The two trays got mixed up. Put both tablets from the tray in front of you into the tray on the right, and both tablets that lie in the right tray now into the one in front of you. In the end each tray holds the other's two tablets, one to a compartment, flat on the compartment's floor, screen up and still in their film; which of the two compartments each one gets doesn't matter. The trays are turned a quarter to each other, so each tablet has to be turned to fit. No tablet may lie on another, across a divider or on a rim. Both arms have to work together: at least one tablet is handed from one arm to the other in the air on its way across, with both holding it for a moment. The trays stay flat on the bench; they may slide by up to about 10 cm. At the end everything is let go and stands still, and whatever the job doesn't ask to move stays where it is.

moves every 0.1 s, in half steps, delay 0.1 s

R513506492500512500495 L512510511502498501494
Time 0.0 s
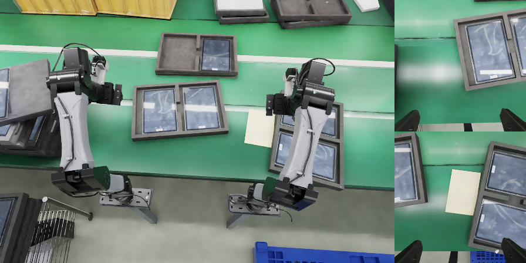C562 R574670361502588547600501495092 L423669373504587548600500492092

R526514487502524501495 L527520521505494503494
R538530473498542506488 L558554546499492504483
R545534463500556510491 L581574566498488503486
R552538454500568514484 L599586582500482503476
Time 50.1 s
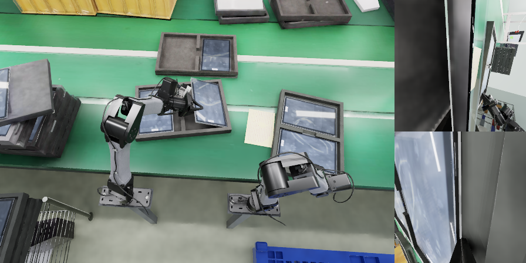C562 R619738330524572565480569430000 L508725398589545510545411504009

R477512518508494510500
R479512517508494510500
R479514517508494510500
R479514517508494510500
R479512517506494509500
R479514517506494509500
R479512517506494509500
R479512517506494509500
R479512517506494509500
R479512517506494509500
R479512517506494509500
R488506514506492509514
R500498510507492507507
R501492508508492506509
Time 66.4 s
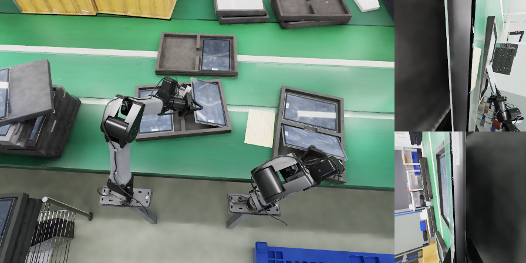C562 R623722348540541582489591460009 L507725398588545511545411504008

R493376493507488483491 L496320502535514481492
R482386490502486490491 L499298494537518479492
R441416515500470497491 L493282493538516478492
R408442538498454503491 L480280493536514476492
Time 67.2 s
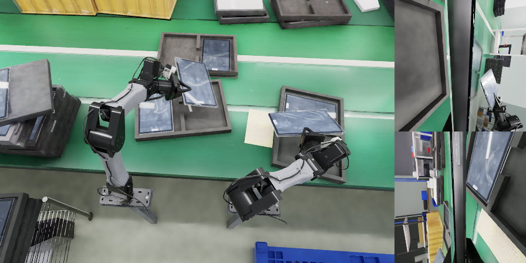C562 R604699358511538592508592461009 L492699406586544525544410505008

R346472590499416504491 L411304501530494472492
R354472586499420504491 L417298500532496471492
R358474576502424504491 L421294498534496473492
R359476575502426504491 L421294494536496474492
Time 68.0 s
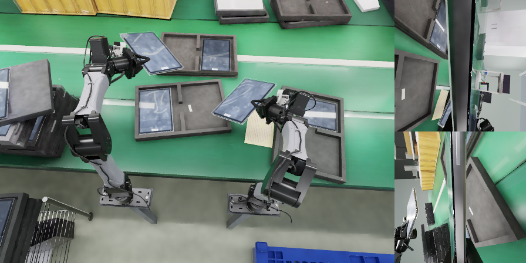C562 R555696387439542567535590475009 L451670421574534558531406516008

R358500557499430512491 L453372504521502483492
R361500552499430512491 L475386497522508486492
R374506541495432514491 L508398481526514491492
R386514527490434518491 L530404472531518497492
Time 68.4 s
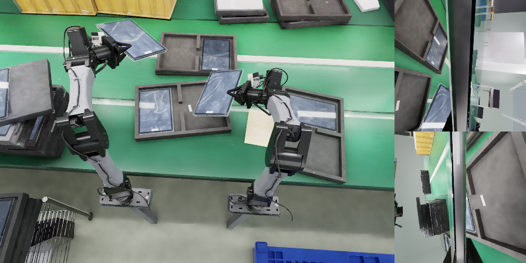C562 R532698401420542542541590488009 L437660426567530567524405519008

R405524509486438520491 L539410469533522499492
R421530498481442521491 L539412469533522499492
R441524483478454521491 L539412469532522500492
R455516473478464521491 L539412469533522501492
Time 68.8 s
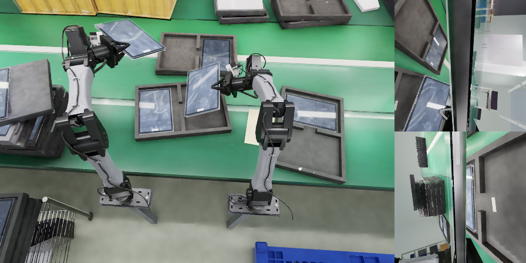C562 R517703410411542518543590501009 L436660426567530568522405521008

R481510467483478510491 L537426468524520497492
R500506476492490501491 L537440468516518494492
R506502477490494503491 L536440469516518494492
R505502479489496505491 L536436469520520497492
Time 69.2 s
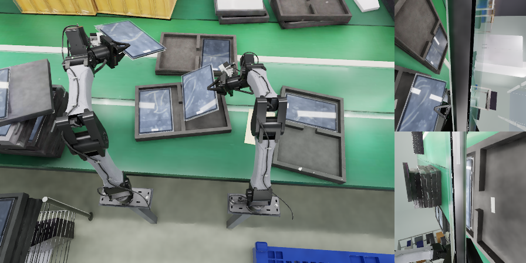C562 R514706411411544509545589505009 L436661426567531567521405523008

R502496477487496508491 L535434471523520499492
R500494476485496511491 L536430474526520498492
R500492476485496511491 L534428475527520500492
R498492474485496511491 L534426475529520501492
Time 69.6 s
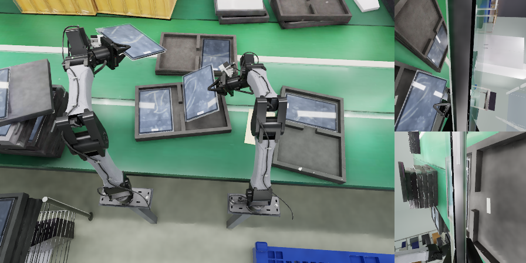C562 R514707411412546510547588507009 L436662425567532567520406526008

R498492474484496513491 L534426475529520501492
R498492474482496512491 L534426475530520499492
R498490474482496512491 L534424475530520499492
R497492476482498512491 L536424476530520499492
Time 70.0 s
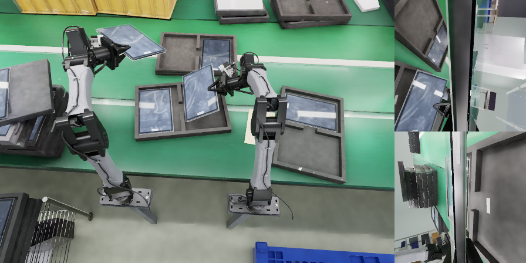C562 R514707411412547510547588507009 L436662425567533566520406527008

R499492477484498513491 L533424477530520499492
R499492477484498513491 L533424477530520499492
R499492477484498513491 L536424476532520500492
R500500500500500500491 L500500500500500500492
hold
L503496500
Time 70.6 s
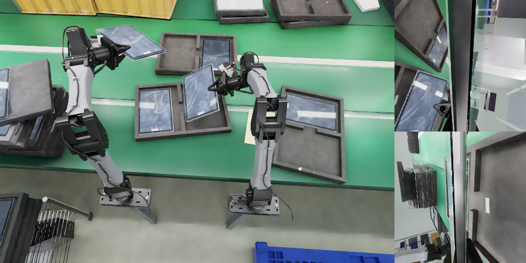C562 R515707411413548511549587508009 L436663426566534567520406529008

R497492490495498507491 L511480495508508499492
R495490487491498509491 L519460491517512497492
R494490484491498509492 L522450489521514498492
R494490484490498510491 L522446489523514499492
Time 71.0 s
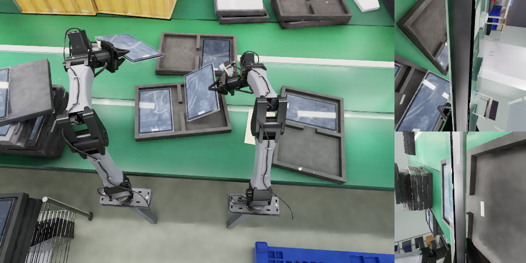C562 R515708413414550513551585510009 L433669427563540567519409537008

R496490485490498510491 L524446490523514499492
R496490485491498509491 L524446490523516499492
R494490484491498509492 L525446488524516497492
R496490485490498510492 L525446488524516497492
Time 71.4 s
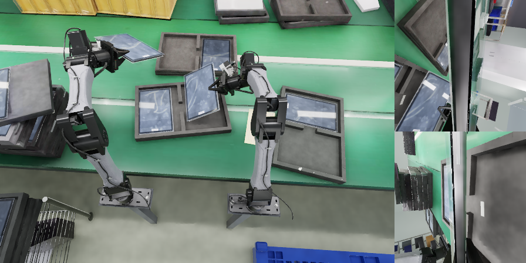C562 R515708413414550513551585510009 L433669427562540567519409537008

R494490484490498510492 L525444488524516497492
R496490485491498509492 L525444488524516497492
R496490485491498509491 L525444488524516497492
R493490485491498509492 L525444488524516497492
R498512479484496513492 L525444488524516497492
R500532473477496516492 L524444490524516497492
R501542464469494520492 L524446490524516497492
R501552454461492524492 L522448489521514498492
R500552451460492526492 L520450489520512499492
R503542451461494524492 L520454489518512498492
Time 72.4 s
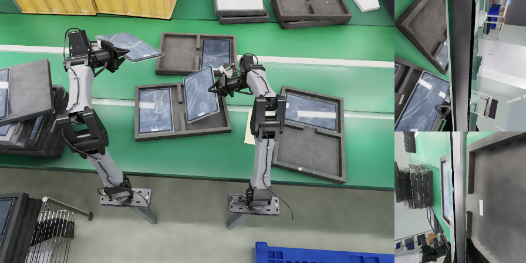C562 R515712412413549509550587507009 L434668427563539567518408536008

R504508463475498519491 L520452489520512499492
R500482476487498515492 L520454489518512498492
R497480476489498516492 L520454489518512498492
R497480476487498515492 L520454489518512498492
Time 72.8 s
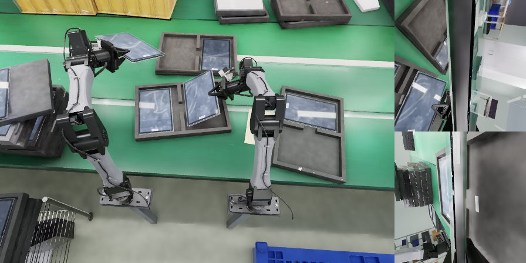C562 R515715410413548506549587505009 L434668427564539567518408536008

R497480476487498515492 L520454489520512499492
R497480476487498515492 L520454489520512499492
R497480476487498515492 L517456490517510500492
R497480476487498515492 L515460489514510500492
R499480477487498515492 L515462489514508500492
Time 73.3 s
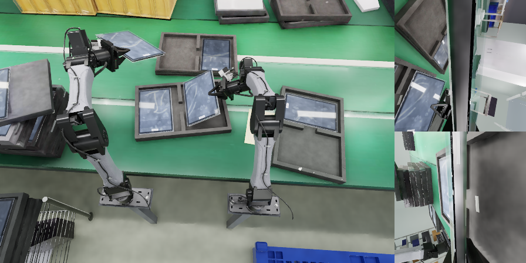C562 R515715410412548506548588505009 L434667427565537567518408534008

R499484480488498514492 L515462489514508500492
R501488484490500510492 L515462489514508500492
R501490488493500507492 L515462489514508500492
R500492490493500507492 L515462489514508500492
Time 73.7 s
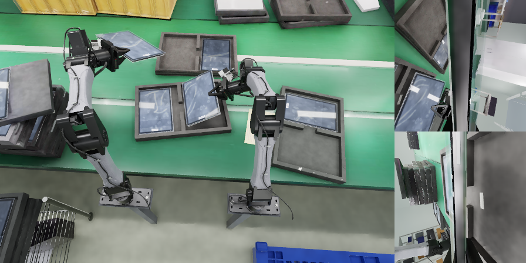C562 R515714409411545504545589503009 L434667427565537566518408533008

R500492490494500505492 L515462489514508500492
R500492490494500505492 L512464489514508500492
R500492490494500505492 L509472491512506501492
R500492490494500505492 L505486496506504502492
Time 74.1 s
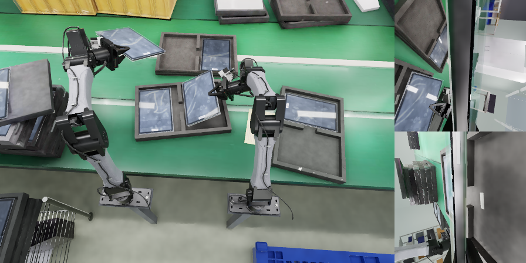C562 R515714409411545504545589503009 L435663426566534567519406529008

R500492490494500505492
R500492490494500505492 L500504503
R501494491495500504492 L499504504
R500496493 L499504504
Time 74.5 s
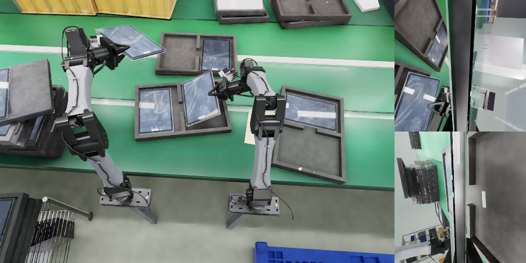C562 R515713408410543504543590501009 L436662425567532567519406527008

R501498496 L499504504
R501498496 L499504504
R501498496 L499504504
R501498496 L498504503
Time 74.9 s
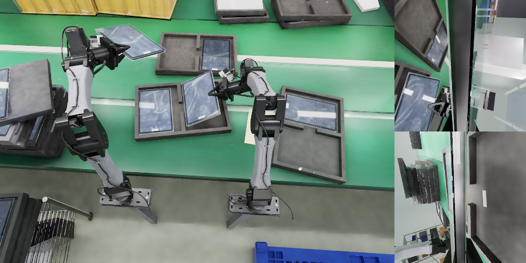C562 R515713408410543504543590501009 L436662425567532567519406527008

R501498496 L498504503
R501498496 L498504503
L499504504
L499504504
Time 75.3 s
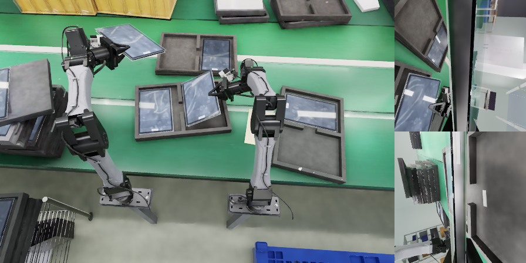C562 R515713408410543503543590501009 L436662425567532567520405526009

R509550504502502494492 L499504504
R516598511505504486492 L498504503
R515606513505502486492 L498504503
R512594521509502487492 L498504503
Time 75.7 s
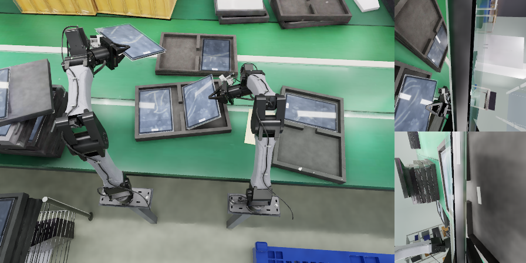C562 R516718406410543502543590497009 L436662425567532567520405526008

R511604520506502477492 L498504503
R511632512500502466492 L499504504
R508636513501502464514 L500504503
R505636513502500462512 L500506503
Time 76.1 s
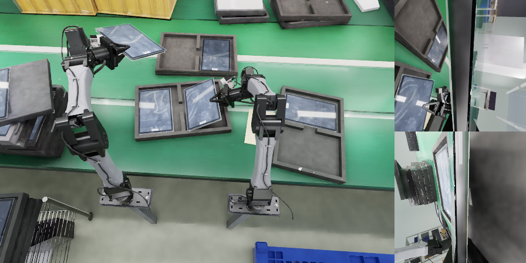C562 R517722406410543504543590497010 L436661425567532567520405525009

R516636516502500462522 L498508503
R522624518501500467512 L498508503
R531612512499500463510 L498508503
R540602509497498456500 L499508502
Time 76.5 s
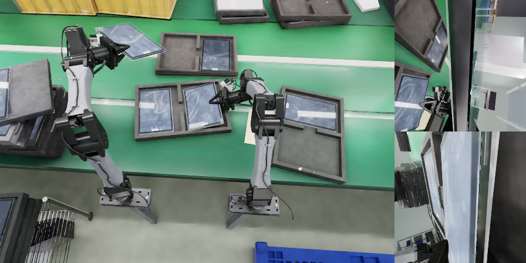C562 R518730407413549505549587499033 L436661425567532567520405525008

R550594508498498447500 L500508503
R562586512501496440500 L500508503
R580578512502498428500 L498508503
R595570511500498420500 L498508503
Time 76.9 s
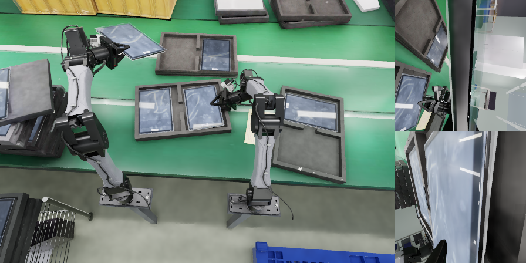C562 R521733407419559505559581502036 L436661425567532567520405525008

R599554508500500424494 L498508503
R605538510502502428494 L499508504
R607532504495502441488 L499508504
R608526503491502454491 L498508503
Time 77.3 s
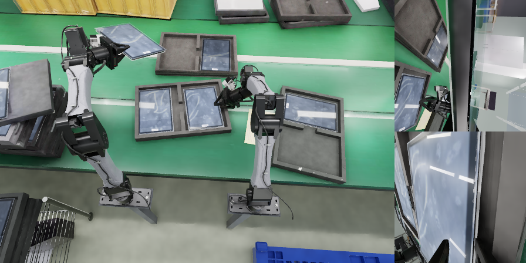C562 R526733408430571504571570506029 L436661425567532567520405526008

R541476490491502450479 L498508503
R463436469490498444483 L498508503
R399444463493496444488 L499508504
R372454474501498447500 L499508504
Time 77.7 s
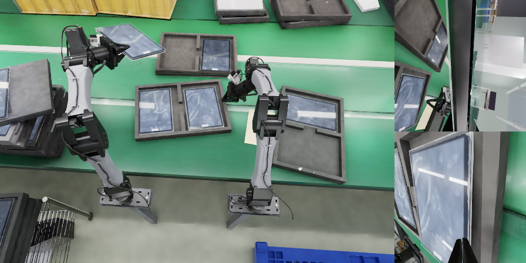C562 R528723409438578505578562507001 L436661425567532567520405526008

R380532477494506447500 L499508504
R395604482484512442500 L498508503
R410632478482516439500 L498508503
R416638480483516437500 L498508503
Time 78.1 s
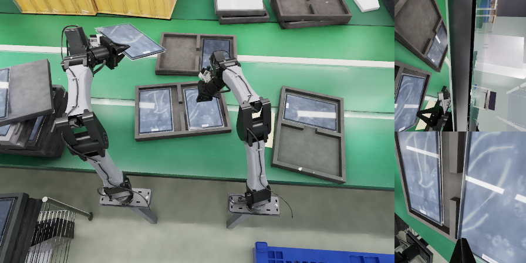C562 R499716400446584499583554515000 L436661425567532567520405526008

R430638495493516444500 L499508504
R444630517503516451500 L499508504
R487630522505516455500 L498508503
R519630528505516457500 L498508503
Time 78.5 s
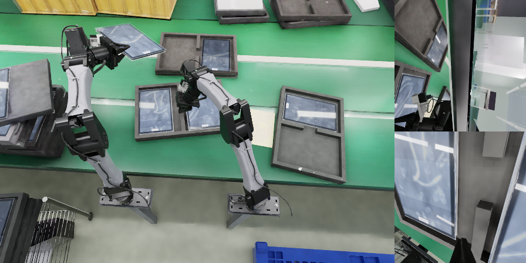C562 R480726392456589491588545513000 L436661425567532567520405526008

R522580528506514475500 L499508504
R510538524505510489500 L499508504
R508532523505510489500 L499508504
R513534526508510486500 L498508503
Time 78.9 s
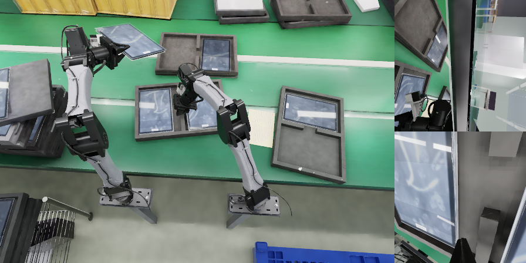C562 R478729392455589489588546511000 L436661425567532567520405526008

R518538530511510481500 L498508503
R521540532512510479500 L498508503
R523540533512510479500 L499508504
R524540532511510478500 L499508504
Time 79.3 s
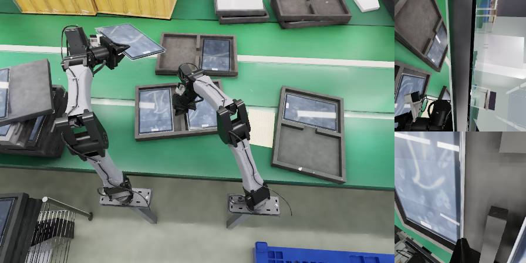C562 R477728391453588488587548510000 L436661425567532567520405526008

R524540532512510476500 L499508504
R526542533512510476500 L498506503
R526542533512510476500 L498506503
R526542533512510476500 L499506502
R526542533512510476500 L499504502
R526542533512510476500 L499504502
R526540533512510476500 L499504502
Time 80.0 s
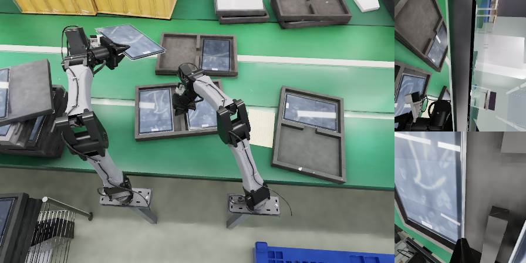C562 R477728391453587489587548510000 L436662425567533566520406526008

R527540528512508476500 L499504502
R524538524511506478500 L499504502
R524538522508506479500 L499504502
R523538519507504480500
